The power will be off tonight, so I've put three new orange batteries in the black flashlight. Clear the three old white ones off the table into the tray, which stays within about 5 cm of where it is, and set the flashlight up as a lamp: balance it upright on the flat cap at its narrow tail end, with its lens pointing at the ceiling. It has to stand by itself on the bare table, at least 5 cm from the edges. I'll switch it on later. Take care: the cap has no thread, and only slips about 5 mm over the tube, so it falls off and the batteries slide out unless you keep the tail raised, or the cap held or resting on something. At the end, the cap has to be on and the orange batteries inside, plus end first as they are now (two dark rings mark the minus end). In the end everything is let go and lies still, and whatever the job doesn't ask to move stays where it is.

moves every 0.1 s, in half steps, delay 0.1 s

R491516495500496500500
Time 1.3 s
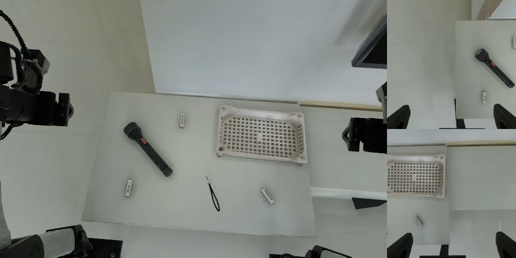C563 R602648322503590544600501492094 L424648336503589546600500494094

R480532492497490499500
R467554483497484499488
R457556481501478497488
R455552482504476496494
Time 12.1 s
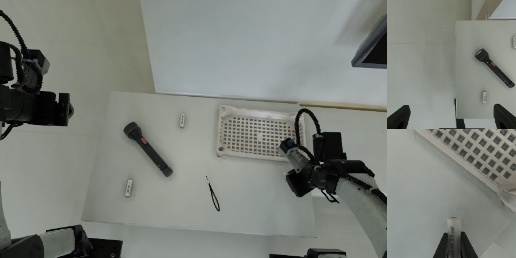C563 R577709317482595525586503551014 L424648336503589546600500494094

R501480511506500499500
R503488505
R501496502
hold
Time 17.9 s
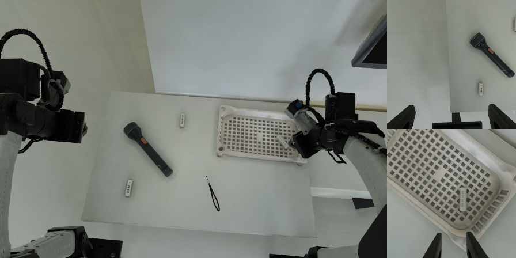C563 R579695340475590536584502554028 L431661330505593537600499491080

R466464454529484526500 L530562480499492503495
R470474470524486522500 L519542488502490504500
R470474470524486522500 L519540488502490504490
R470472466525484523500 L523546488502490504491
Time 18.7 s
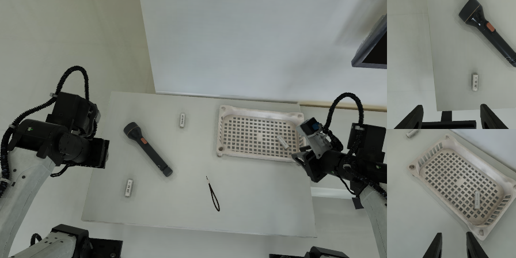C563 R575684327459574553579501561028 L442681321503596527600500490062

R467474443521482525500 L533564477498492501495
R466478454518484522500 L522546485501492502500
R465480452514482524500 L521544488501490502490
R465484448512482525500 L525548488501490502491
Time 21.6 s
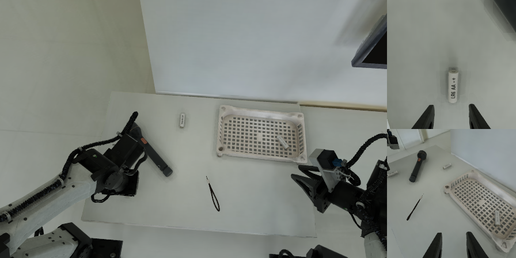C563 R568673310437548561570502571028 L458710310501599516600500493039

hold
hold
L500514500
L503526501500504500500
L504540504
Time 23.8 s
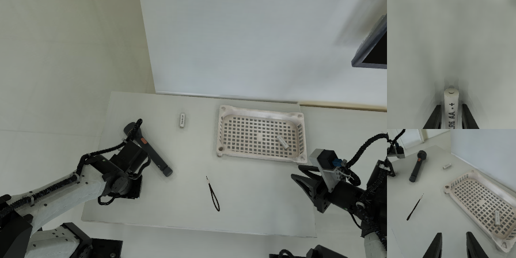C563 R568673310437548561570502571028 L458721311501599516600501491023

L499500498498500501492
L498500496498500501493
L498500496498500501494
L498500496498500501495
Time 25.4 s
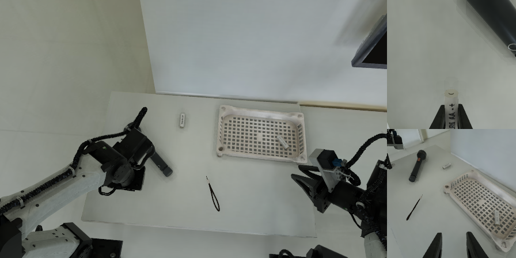C563 R568673310437548561570502571028 L461710313499599514599502489014

L504474500504494496500
L504478500503496496500
L503486501
hold
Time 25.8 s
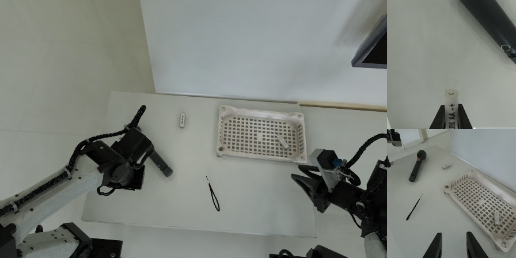C563 R568673310437548561570502571028 L462707313501599516600501490014

hold
hold
hold
hold
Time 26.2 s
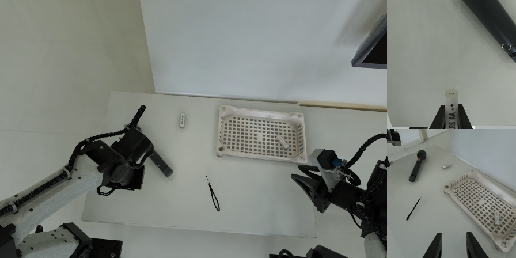C563 R568673310437548561570502571028 L462707313500599515600501491014

L518498509504502498500
L534498519506504499500
L559496533508506498500
L573500544508504498500
L571506545508504498500
L577506551512504496500
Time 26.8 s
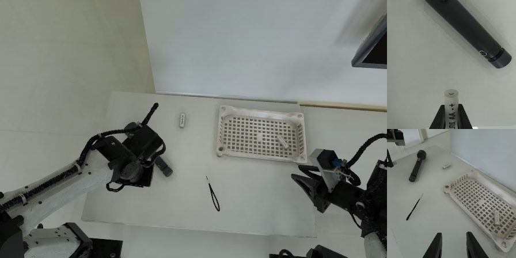C563 R568673310437548561570502571028 L469705315501599517599501487014

L583504555513504496500
L589504558515504495500
L592506559515504495500
L592506559515504495500
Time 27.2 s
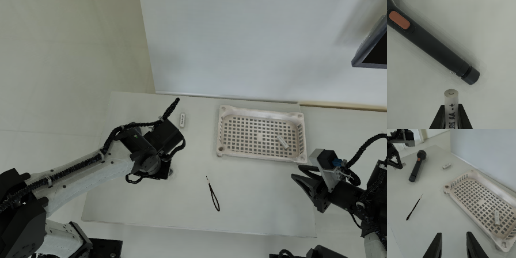C563 R568673310437548561570502571028 L481704321502598521599501483014

L590506560515504495500
L592506559515506495500
L591508558515506495500
L591510558515506495500
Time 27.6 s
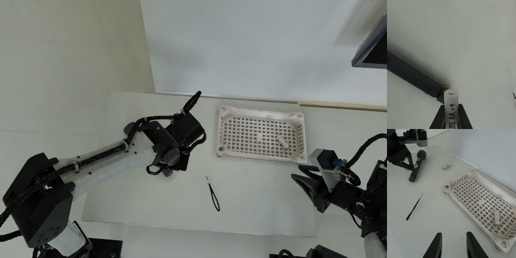C563 R568673310437548561570502571028 L493703329505596526598501480014

L590512556513506496500
L591512558513506496500
L592512555514506497500
L591514553514506497500
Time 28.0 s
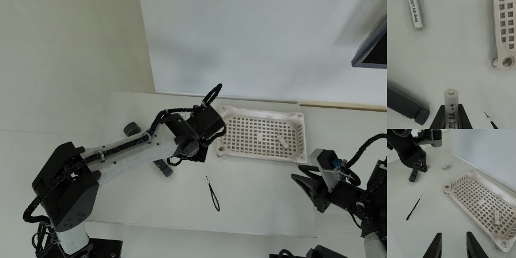C563 R568673310437548561570502571028 L507702336508595531597500477014

L588516552514508497500
L586518551513508498500
L584520552512508501500
L586522551513510503500
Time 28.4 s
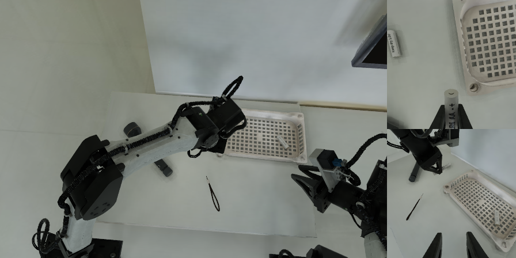C563 R568673310437548561570502571028 L519700342511593536597498474014

L580526545510510506500
L573542540509512509500
L571554539509512509500
L555562531507512510500
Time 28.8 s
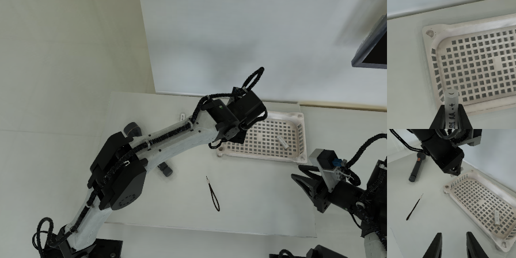C563 R568673310437548561570502571028 L535699351517589543596496472014

L536586522505510511500
L523604515505510511500
L518600513505508506500
L518596513506508504500
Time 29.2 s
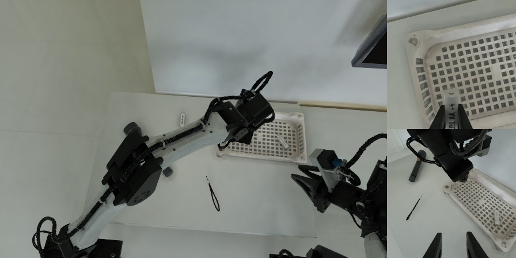C563 R568673310437548561570502571028 L539706354515589543595499469014

L517578512506508504500
L518558513507508501500
L517548512507506501515
L513548509505506502515
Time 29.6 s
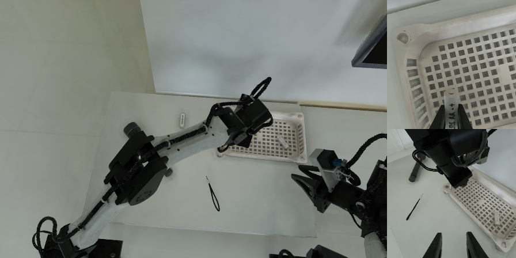C563 R568673310437548561570502571028 L540711354515589544595499468014

L511546508504506504509
L509548505503506505500
L506544504502504504500
L505532502
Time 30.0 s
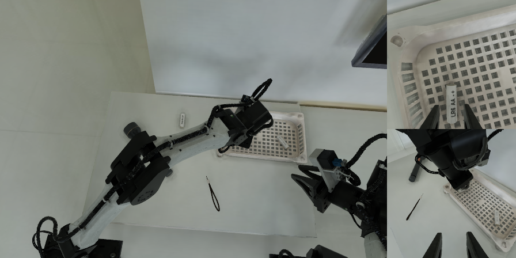C563 R568673310437548561570502571028 L541712355516588545594500467028

L504484504
L507440505
L507410505
L503390501
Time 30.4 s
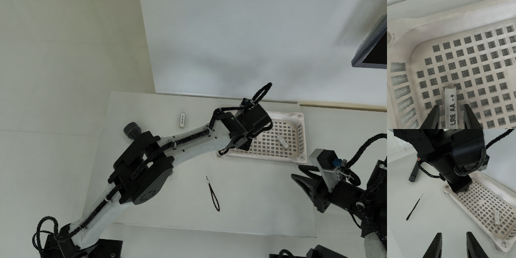C563 R568673310437548561570502571028 L542715355516588545594501466028

L491418495
L481452489496500506500
L477478485494500510500
L480478487495500507500
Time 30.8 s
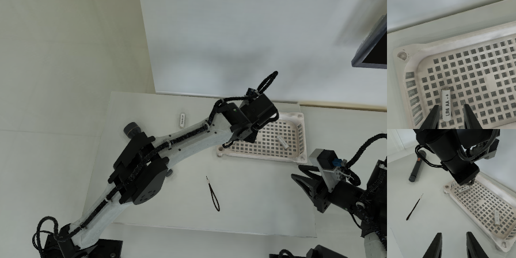C563 R568673310437548561570502571028 L544706357517587547594500466028

L487474491
L490472494
L493474495
L493482495
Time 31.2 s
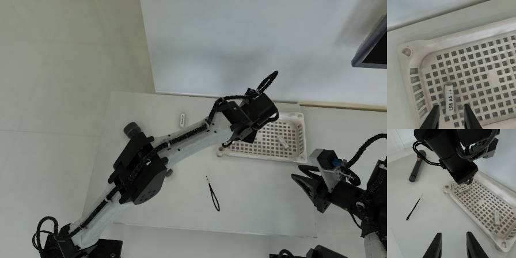C563 R568673310437548561570502571028 L542705356516588546594501466028

L496488496
L499486498
L503486501
L504486503
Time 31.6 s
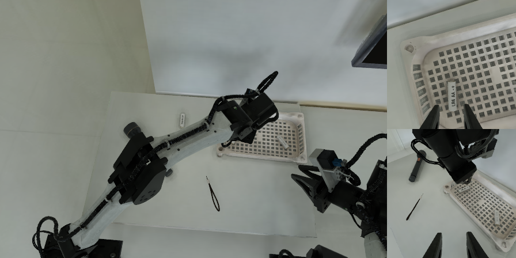C563 R568673310437548561570502571028 L541705355514589544594503465028

L503488501
L503488501
L503488501
L503488501
L503490501
L503490501
L503494501
hold
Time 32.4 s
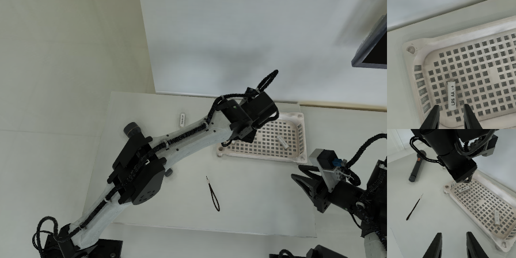C563 R568673310437548561570502571028 L541703355515588545594502465028

hold
L503504501
L503504501
L503504501
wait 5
L485506505497496499500
L467510510497494499500
L439514517494488501500
L419512522491486500500
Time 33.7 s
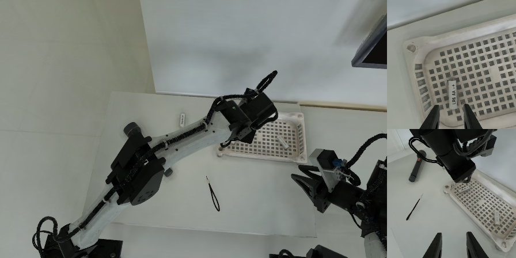C563 R568673310437548561570502571028 L541704355514588545594502465028

L420504533492482497500
L415504535492482497505
L418510532492482497505
L416516524490482498500
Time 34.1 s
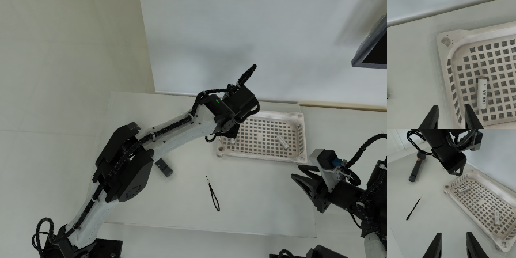C563 R568673310437548561570502571028 L527705359509590542596503473031

L413518523490482498500
L411516524490482498500
L416514524490482498500
L439508517492488497500
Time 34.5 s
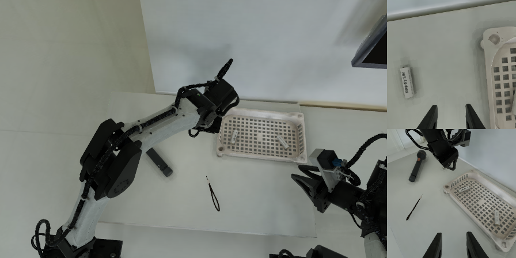C563 R568673310437548561570502571028 L514708362505592538598503482032

L448510512492490497500
L454512507493492499500
L453512505493492499500
L454510507493492499500
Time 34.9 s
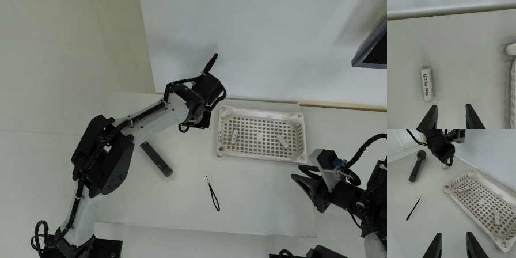C563 R568673310437548561570502571028 L507709365503593536599502487032

L459508507493494499500
L464506504494494501500
L473506500496496500500
L474508497494498501500
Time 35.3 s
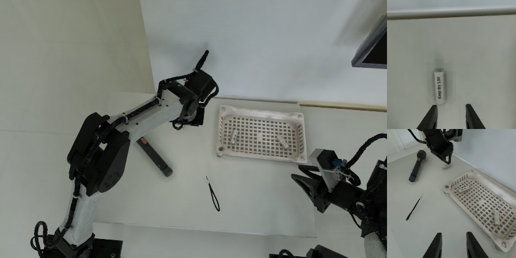C563 R568673310437548561570502571028 L502710367502594535600501491032

L471508496494498501500
L469508500494496501500
L464508500494496501500
L472508498
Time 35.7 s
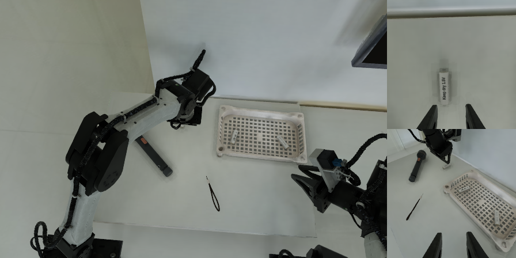C563 R568673310437548561570502571028 L500710367502594534600501492032

L478506495
L484506495
L486506494
L484504495
L484504495
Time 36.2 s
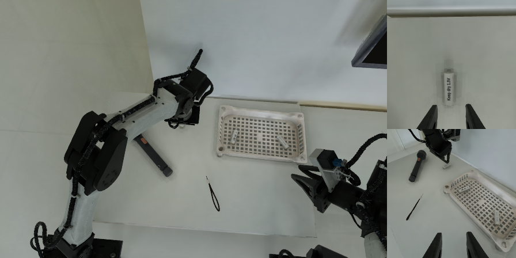C563 R568673310437548561570502571028 L499710368501594533600501493032

L487502497
L492502497
L496502497
L498502496
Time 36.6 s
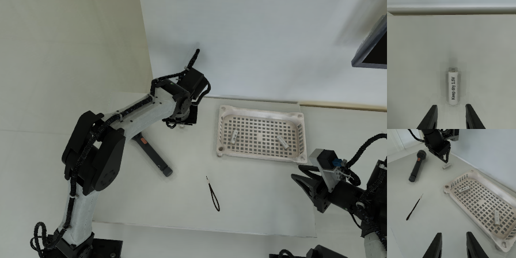C563 R568673310437548561570502571028 L497711367501595532600501494032

hold
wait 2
L501514502
L502526504
L504540509
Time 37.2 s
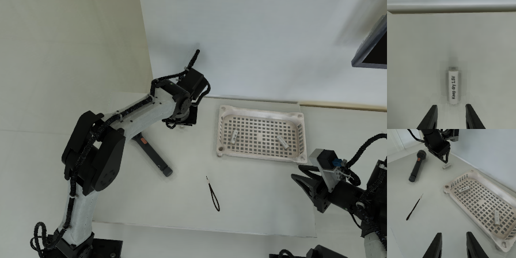C563 R568673310437548561570502571028 L497711367501595532600501493032

L506552513500498500500
L508556516
L505562515
L502566513496498504500
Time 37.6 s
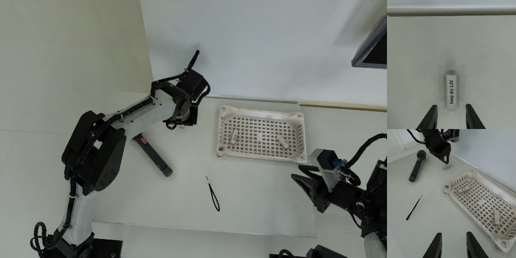C563 R568673310437548561570502571028 L498712368503594534600499493032

L499568507494498505500
L497562504494498505500
L496556502494498505500
L496552502494498505500
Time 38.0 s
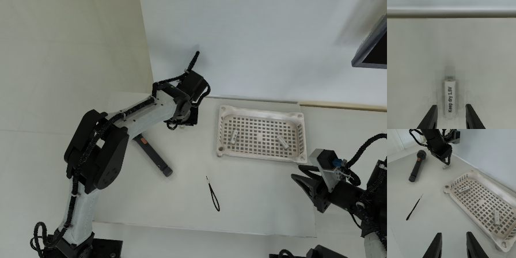C563 R568673310437548561570502571028 L498714369503594535600499493032

L496552502494498505500
L496552500492498506495
L496552500492498506495
L497546499494498505492
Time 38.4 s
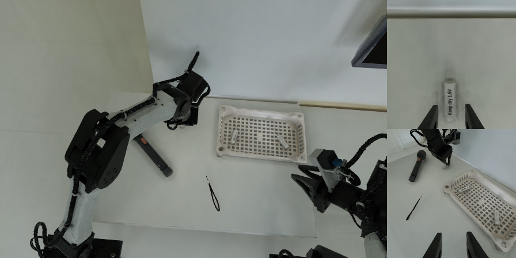C563 R568673310437548561570502571028 L498716370503594534600499494029

L498526501497500504492
L502504504500500500492
L501498502500500500492
L500498500500500500492
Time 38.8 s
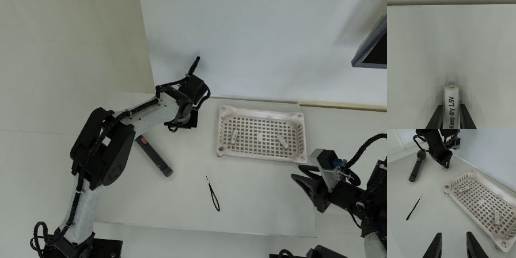C563 R568673310437548561570502571028 L498720369501595532600501494018

L501498502500500500493
L500498500500500500494
L500498500500500500495
L500498500500500500495
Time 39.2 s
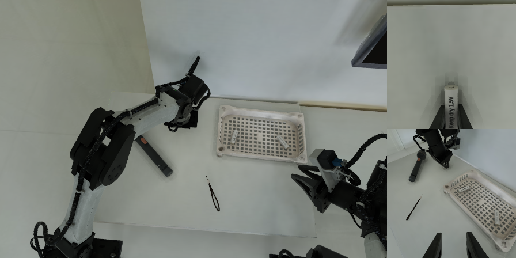C563 R568673310437548561570502571028 L498720369501595532600501494014

L506476499500500500506
L511454499
L517428498
L519412493
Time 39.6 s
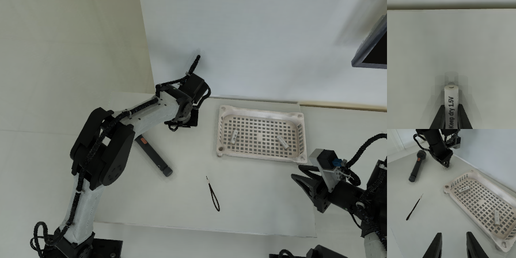C563 R568673310437548561570502571028 L499718370502594533600500494014

L513424485
L505442478494498505500
L500464473494498505500
L501474475494498505500
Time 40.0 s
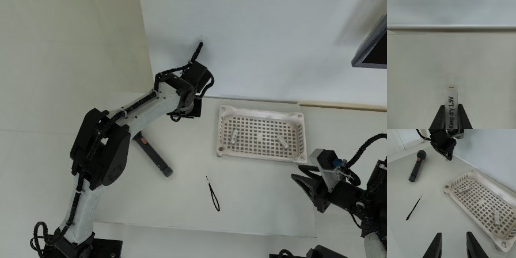C563 R568673310437548561570502571028 L501709373503594535600499494014

L502482477496498504500
L504480480
L505480482
L504480485
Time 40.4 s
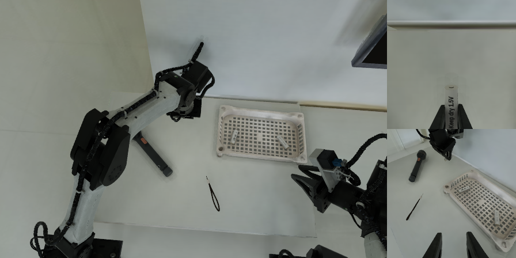C563 R568673310437548561570502571028 L500709371502595533600500494014

L504480489
L499482494
L497484499
L496488500
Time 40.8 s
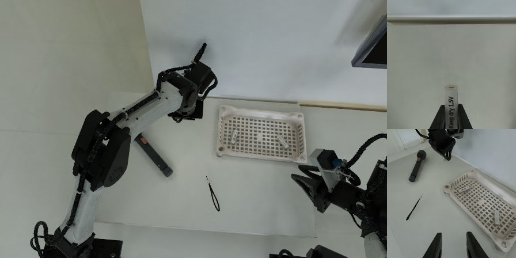C563 R568673310437548561570502571028 L501708369501595531600501494014

L498488501
L499488503
L502488504
L501488502
